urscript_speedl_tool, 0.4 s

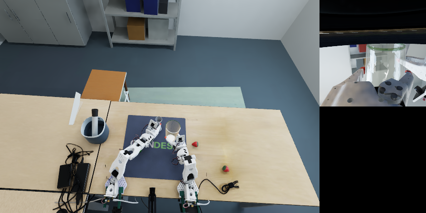R 112 906 400, -22 5 97, -97 -3 -22, 65. L 10 896 468, 58 13 81, 81 1 -58, 17. Camera 971, 2 83 55, 100 -3 0

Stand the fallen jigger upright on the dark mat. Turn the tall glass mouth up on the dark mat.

speedl(in_tool([0.027, -0.001, 0.003, -0.01, 0.00, -0.01]), a=5) # right
rq_move(201) # right
speedl(in_tool([-0.002, 0.000, 0.000, 0.00, 0.01, 0.00]), a=5) # left
rq_move(255) # left
